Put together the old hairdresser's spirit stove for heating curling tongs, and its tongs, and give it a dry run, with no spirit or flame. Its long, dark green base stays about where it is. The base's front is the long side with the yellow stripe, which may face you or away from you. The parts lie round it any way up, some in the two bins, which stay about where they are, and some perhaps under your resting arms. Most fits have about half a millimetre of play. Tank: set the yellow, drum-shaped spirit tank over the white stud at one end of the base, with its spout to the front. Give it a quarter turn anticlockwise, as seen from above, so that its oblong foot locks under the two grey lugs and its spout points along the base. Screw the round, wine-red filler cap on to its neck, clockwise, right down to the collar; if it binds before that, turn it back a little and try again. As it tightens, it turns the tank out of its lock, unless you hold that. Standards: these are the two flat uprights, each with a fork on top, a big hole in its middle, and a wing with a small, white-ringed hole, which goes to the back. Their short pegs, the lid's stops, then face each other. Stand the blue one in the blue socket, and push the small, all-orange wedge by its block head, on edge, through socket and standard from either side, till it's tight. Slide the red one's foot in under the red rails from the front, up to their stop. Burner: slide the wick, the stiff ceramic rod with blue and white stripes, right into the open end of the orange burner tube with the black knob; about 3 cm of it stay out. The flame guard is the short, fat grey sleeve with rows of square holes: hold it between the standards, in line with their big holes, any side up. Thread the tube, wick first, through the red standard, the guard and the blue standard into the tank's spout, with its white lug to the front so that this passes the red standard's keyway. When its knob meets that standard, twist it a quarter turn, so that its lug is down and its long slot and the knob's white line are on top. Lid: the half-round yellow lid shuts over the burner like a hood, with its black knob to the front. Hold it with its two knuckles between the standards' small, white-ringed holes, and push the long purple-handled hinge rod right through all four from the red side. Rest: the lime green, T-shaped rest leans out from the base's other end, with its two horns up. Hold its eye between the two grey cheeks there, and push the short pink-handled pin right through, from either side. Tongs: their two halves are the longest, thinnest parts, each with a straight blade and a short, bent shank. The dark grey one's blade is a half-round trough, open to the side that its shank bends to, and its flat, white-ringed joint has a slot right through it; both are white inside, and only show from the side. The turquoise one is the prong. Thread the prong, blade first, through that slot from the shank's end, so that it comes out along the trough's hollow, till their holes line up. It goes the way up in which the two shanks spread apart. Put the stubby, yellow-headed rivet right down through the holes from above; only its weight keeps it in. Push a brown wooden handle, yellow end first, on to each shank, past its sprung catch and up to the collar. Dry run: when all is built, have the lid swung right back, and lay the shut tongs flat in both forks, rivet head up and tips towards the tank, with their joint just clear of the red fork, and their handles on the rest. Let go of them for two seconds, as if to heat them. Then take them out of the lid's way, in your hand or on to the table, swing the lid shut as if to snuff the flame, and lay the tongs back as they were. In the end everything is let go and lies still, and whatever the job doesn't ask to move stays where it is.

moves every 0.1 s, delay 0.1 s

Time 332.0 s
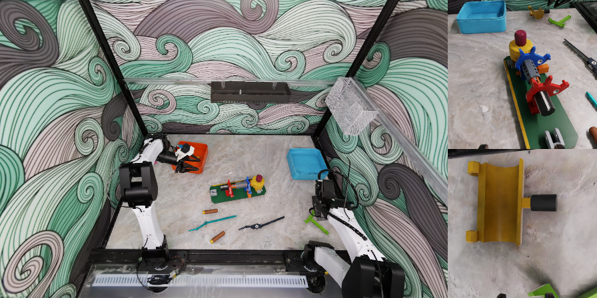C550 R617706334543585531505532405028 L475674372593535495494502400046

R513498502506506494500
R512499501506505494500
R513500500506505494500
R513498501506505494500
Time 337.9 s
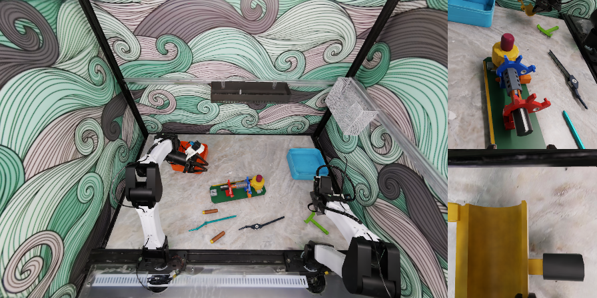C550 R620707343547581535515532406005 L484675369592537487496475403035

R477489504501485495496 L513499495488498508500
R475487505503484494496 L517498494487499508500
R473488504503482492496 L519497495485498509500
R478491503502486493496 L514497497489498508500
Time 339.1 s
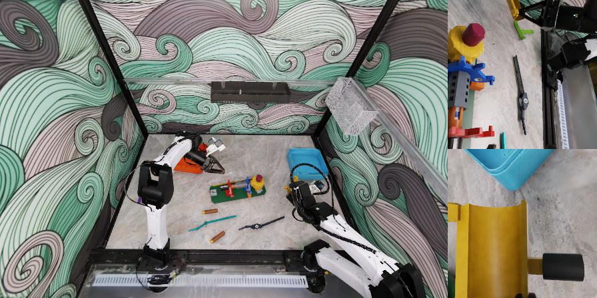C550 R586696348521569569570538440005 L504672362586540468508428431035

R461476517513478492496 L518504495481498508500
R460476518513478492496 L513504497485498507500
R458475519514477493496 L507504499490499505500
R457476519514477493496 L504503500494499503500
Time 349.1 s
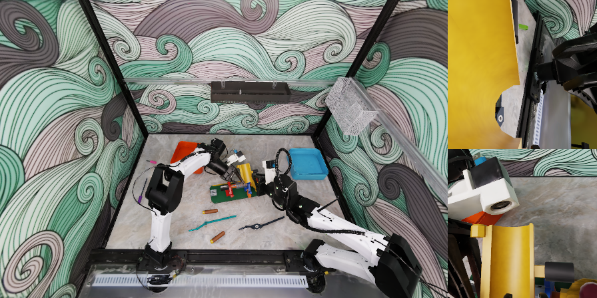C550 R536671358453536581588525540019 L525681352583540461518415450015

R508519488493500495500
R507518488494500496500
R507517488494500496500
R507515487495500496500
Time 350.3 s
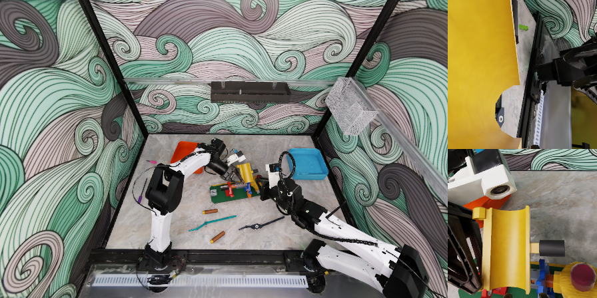C550 R539672353454539580589524539019 L525681353583540461517415450015

R501509497497500499500
R501505499
hold
hold
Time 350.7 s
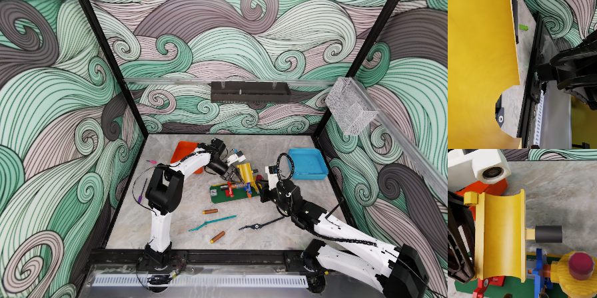C550 R539675352455542579589524538019 L525681353583540461517415450015

hold
R500499501501498500517
R501498501501495499517
R501496501503489499509
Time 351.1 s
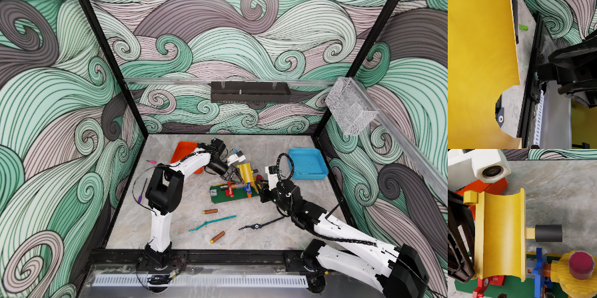C550 R539675352455543578589524539031 L525681353583540461517415450015

R501494501505483498500
R500493499507477497500 L499500498502501500490
R496490498508473497500 L497500496504501499490
R493488496509470497500 L494501490509503497490
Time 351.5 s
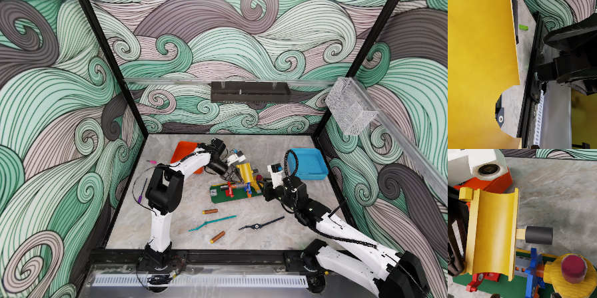C550 R543675354448543574585522548036 L525681353583540461517416449015

R491487495510468498500 L491502484514504496490
R490486495511467498500 L487499478519506494490
R490484495511466498500 L486493478524506492490
R490479495512466499500 L487491480526507492490
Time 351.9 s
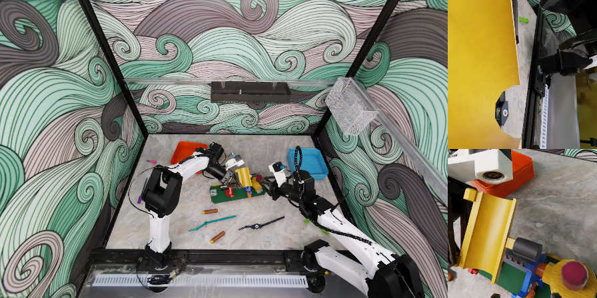C550 R544676354433542561572518567036 L522683348583540461513419443015

R491479494512466499500 L488495482526506493490
R491485492509473499500 L492498489520504496490
R493488491508474499500 L493501492516503498490
R495489491507473499500 L495501495514503499490
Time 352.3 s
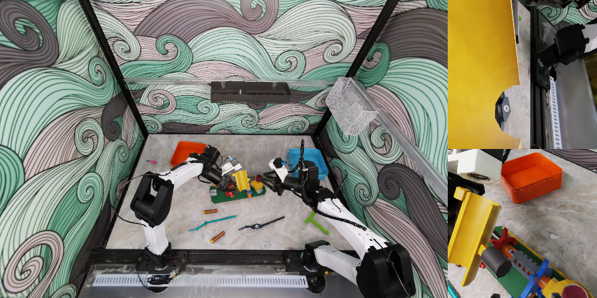C550 R544672355420538546553510584036 L519681343584540464503429429015

R499489494507471499500 L495502495511502500490
R499489493507470499500 L495501495509501501490
R499491489506469499500 L496500496507500501490
R500493486505469500500 L496500497507500502490
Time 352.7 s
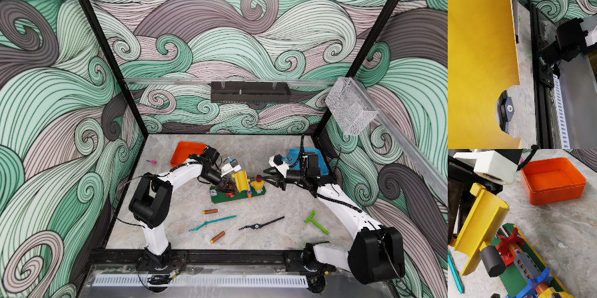C550 R544669357413539530533502594036 L519682342585540464500433426015

R501493485504469501500 L497500497506500502490
R502494483503470501500 L497500497506500502490
R502493481502471502500 L497500498505500502490
R503492479501473503500 L498501499503500501490
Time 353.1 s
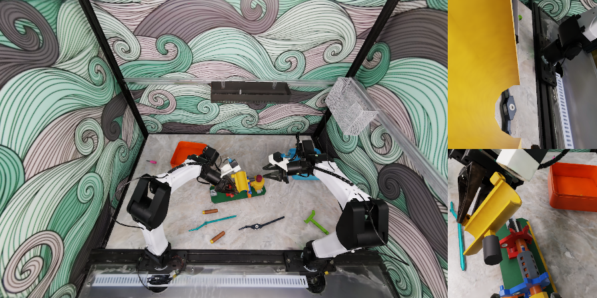C550 R545668359410543508506492600036 L518681342584542466501436423015

R503492479498478504500 L499502500
R502491479496484504500 L500503499
R501491480494490505500
R500491484493495505500
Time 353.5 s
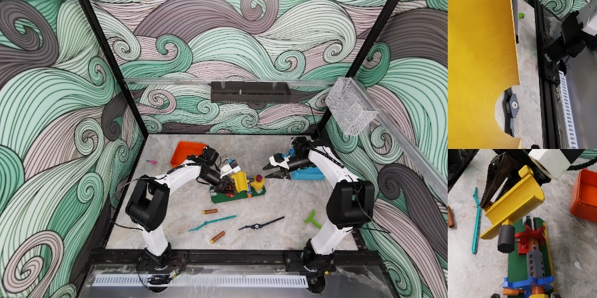C550 R546668357411545491484487598036 L518682341584543467501438422015

R500493489492498504500
R500494492492499504500
R500494494492500504500
R500494495492500504500
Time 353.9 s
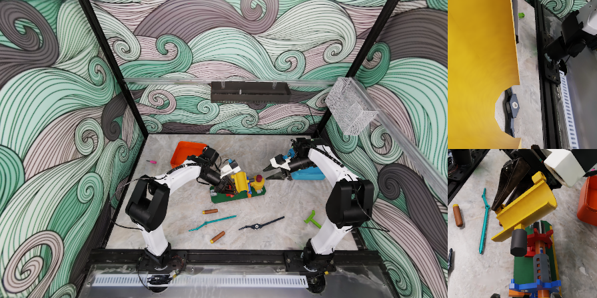C550 R546667355411544488480486597036 L518682341584543467501438422015

R499494495493501503500
R499495495495501502500
R499497496496501501500
R500498498
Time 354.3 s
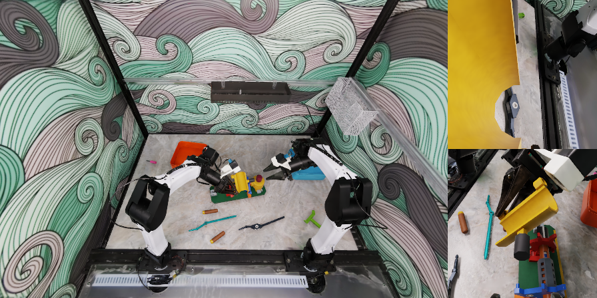C550 R546666354410541486481490598036 L518682341584543467501438422015

hold
hold
hold
hold
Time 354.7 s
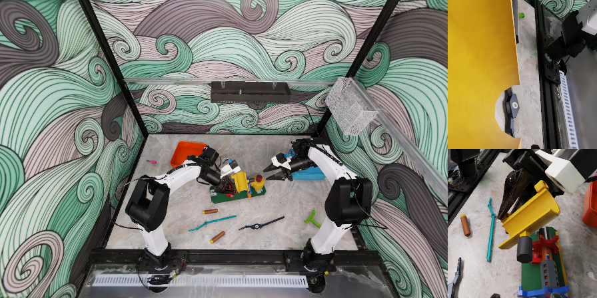C550 R546666353410540486481492598036 L518682341584543467501438422015

R499501498
R498501495
R493504494
R487507494
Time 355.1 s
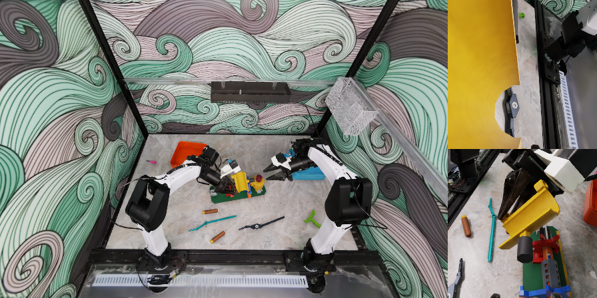C550 R546666353410540486482494598036 L518682341584543467502438422015

R481509494503500501500
R474511495504501502500
R477512498504501501500
R481511502506502499500
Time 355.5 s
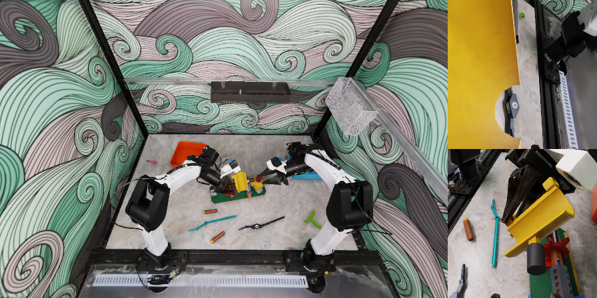C550 R541670350410540485482497598036 L518682341584543467502438422015

R484507506506502499500
R485506504506501499500
R486505504506501499500
R486506503506501499500
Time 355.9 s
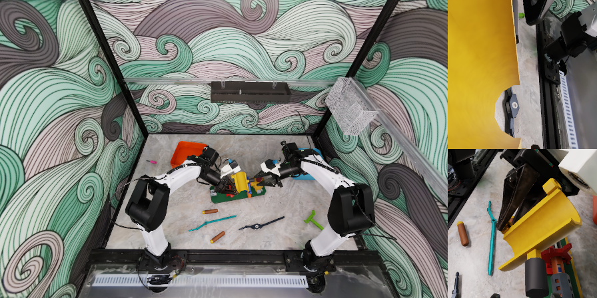C550 R536673350410540486483496599036 L518682341584543467502438422015

R490505502505501499500
R491504502506500499500
R491503502506500499500
R492503501506500499500
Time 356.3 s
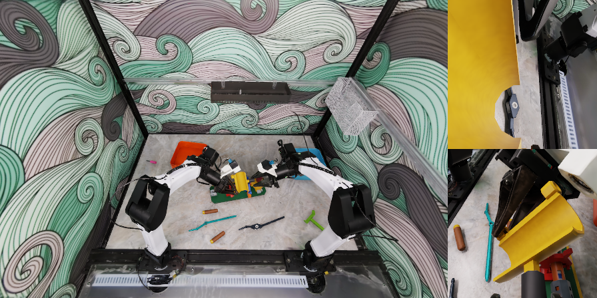C550 R533674350409540487484497599036 L518682341584543467502438422015

R493503501506500498500
R494502501506500498500
R496499503506500500500
R497496504506499501500
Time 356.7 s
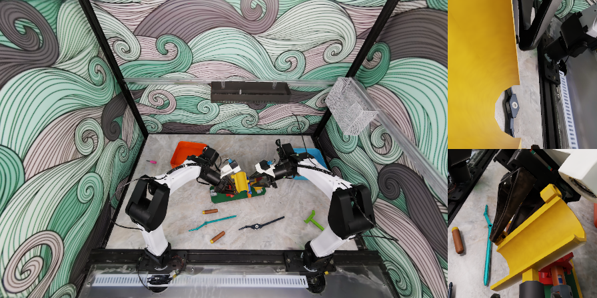C550 R531674350409539487484497599036 L518682341584543467502438422015

R498497504506499501500
R498497504506499501500
R498497503506499501500
R498497503506499501500
R497497503506499501500
R497497503506499501500
R498497503506499501500
R499497502505499501500
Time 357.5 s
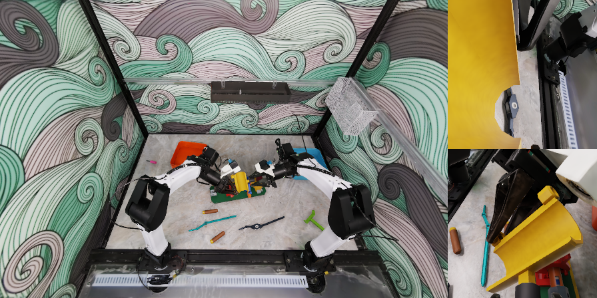C550 R531674351409539487484495599036 L518682341584543467501437422015

R499498501504499500500
R499498500
hold
hold
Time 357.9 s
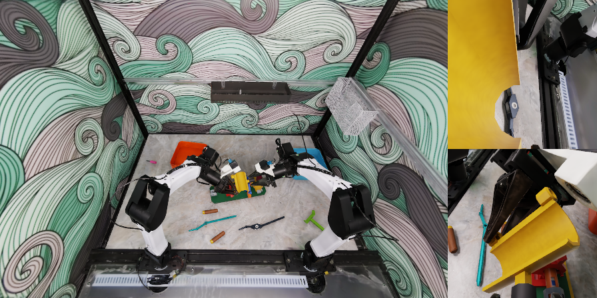C550 R531674351409539488484492598036 L518682341584543467501437422015

hold
hold
hold
hold
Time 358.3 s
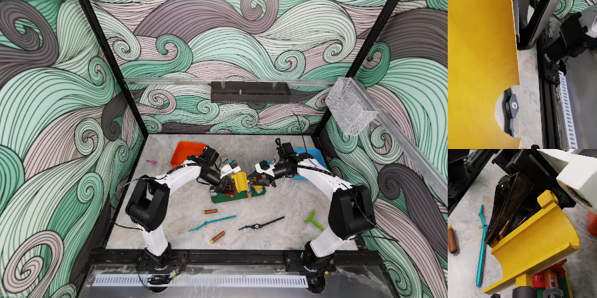C550 R531673351409539488483491598036 L518682341584543467501437422015

R500500500499501500464
R500501500499501500464
R500501500500500500485
R501501500499500500486
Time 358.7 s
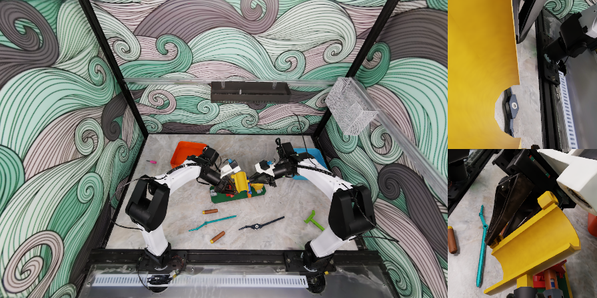C550 R531673351409539488483491598015 L518682341584543467501437422015

R501501500499500500486
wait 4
L500500500500500500516
L500500500500500500516
L500500500500500500514
hold
hold
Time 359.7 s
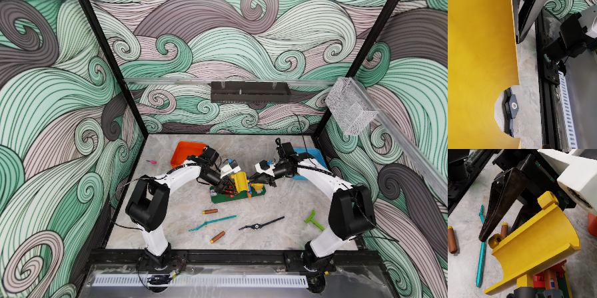C550 R531673351409539488483491598015 L518682341584543467501437422030

hold
L497499502
L494498503
L489495506
L485491507
L481489511
L480490511
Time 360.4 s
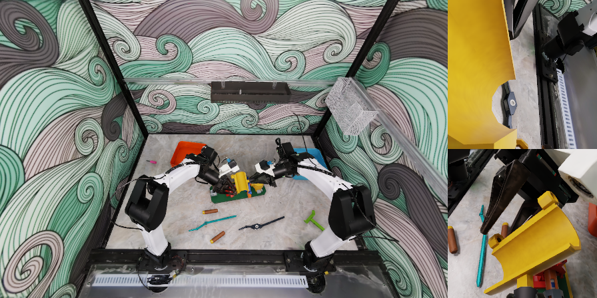C550 R531673351409539488483491598015 L516680342584543467500438421030

L481494508
L484497505
L487499504497500502500
L489499503497500501500
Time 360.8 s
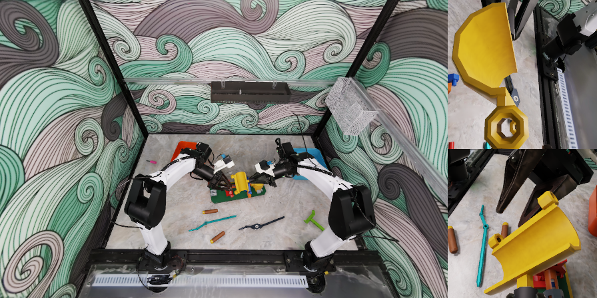C550 R531673351409539488483491598016 L511677344584543468500440420030

L489499505
L489499506
L489498506
L491499505
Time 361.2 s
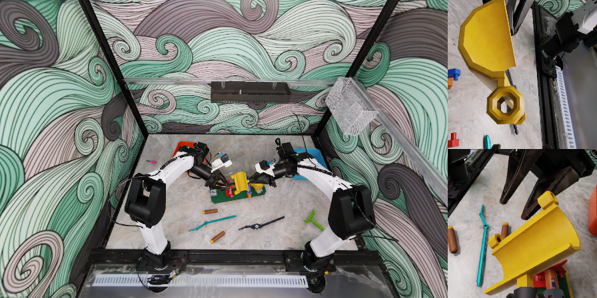C550 R531673351409539488483491598016 L508676345584543467500439421030

L494500503
L496501503
L497502503
L497502504
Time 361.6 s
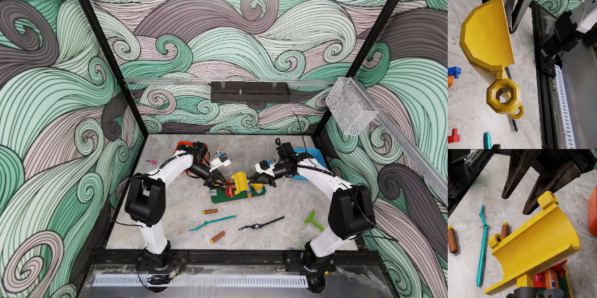C550 R531673351409539488483491598016 L507675345584543467500439420030

L497502504
L497502504
L498501502
hold
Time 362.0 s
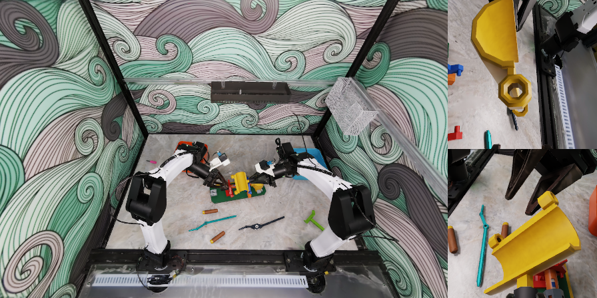C550 R531673351409539488483491598016 L507676346584543467500438422030

hold
hold
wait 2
R505496504503501499490 L495497500501497502508
R510493509505502499490 L490494500501495503508
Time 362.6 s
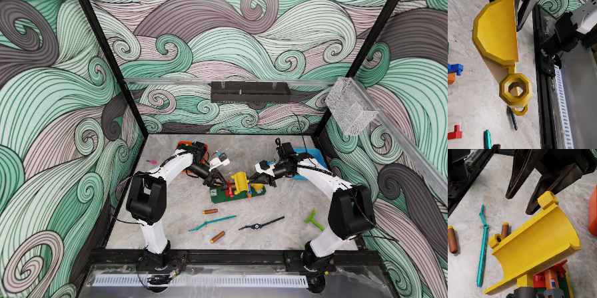C550 R531673351409539488483491598016 L506676346584543466501437422032

R520486516509502498490 L480491499502491505505
R528483521512503497490 L471488496503487507500
R529485519512503496490 L470490495504487508500
R530487517512502495490 L469494496504486510500
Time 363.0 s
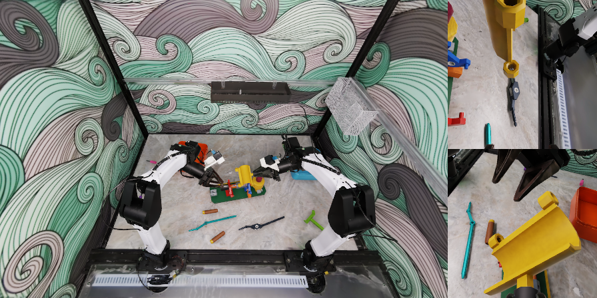C550 R536667358408539495486481597016 L501672346586544474508437422038

R531488516511502494490 L469501498503486511500
R533488519512502493490 L466505498502485512500
R534488519513503493490 L463506499503483512500
R534488518513502492490 L461507498503482513500
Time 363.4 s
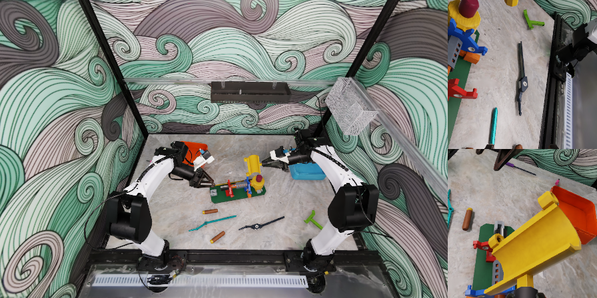C550 R545660365409540504489467594016 L491669345586549487523440424038

R530490514511502493490 L465508498503484512500
R525494511508501493490 L462510499503483513500
R520498507505501494490 L457512499503481514500
R514502503502501494490 L465512499502484513500
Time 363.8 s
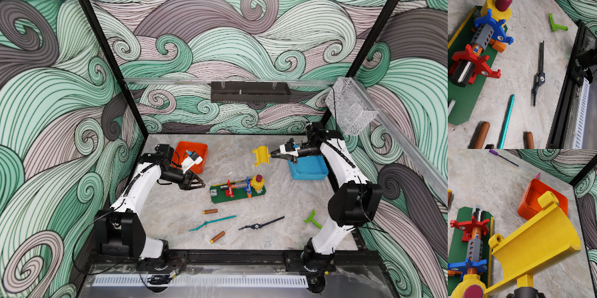C550 R554654372410542512491454588016 L480669345583556504541444428038

R509506500500501495490 L463512498503484513500
R506508498499500495490 L461514498502483514500
R504507498498500495490 L464515498501484512500
R504507498498501496490 L463515497501484513500
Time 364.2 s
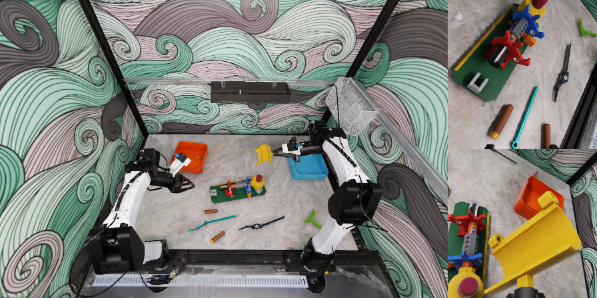C550 R556653372410542513490452587016 L469671345576562519557450434038

R504507499498501496490 L460517496501483513500
R504507499498501497490 L465517497501485512500
R503505498498501497490 L462517497501484513500
R502504499 L460518498502483513500
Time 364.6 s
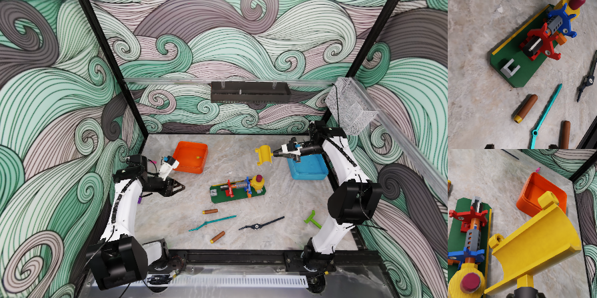C550 R556654372411545513489453587016 L458673344568567532570455444038

R501502499 L463517499502484512500
L461518499503484513500
L458518500503484514500
L461517501503485513500
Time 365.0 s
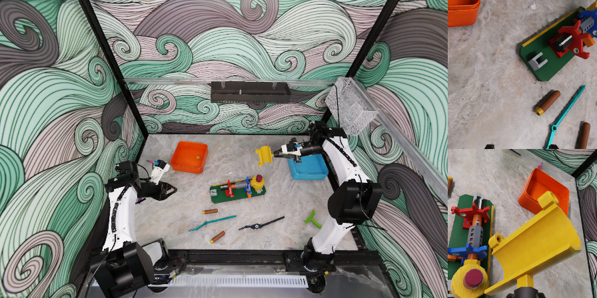C550 R557655372412546513488454588016 L448677343557570542581460457038

L460518500503485514500
L457520500503484515500
L461518500503485515500
L458519501503485515500
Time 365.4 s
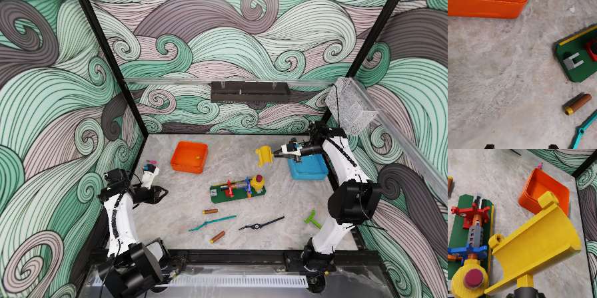C550 R557655372412546513488454588016 L437681342544573552590467471038

L455520502503484516500
L457519501503484514500
L456520501503484515500
L454520502504483516500
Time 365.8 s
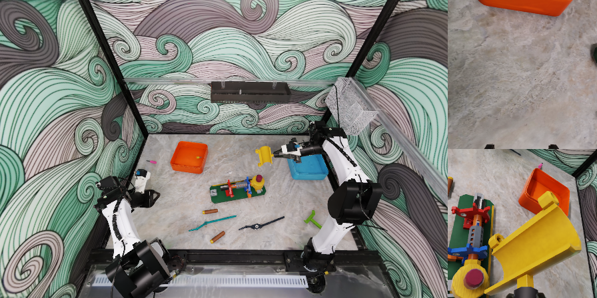C550 R557655372412546513488454588016 L427687341531575558595474484038

L456518502503483515500
L454520502503482515500
L451520502504481516500
L452520502503482515500
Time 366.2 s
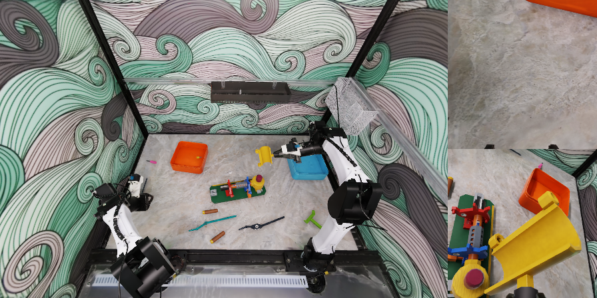C550 R557655372412546513488454588016 L417693341516576563598481497038

L456518502503483515500
L459514504503485514500
L463514503503486513500
L466512502503487511500
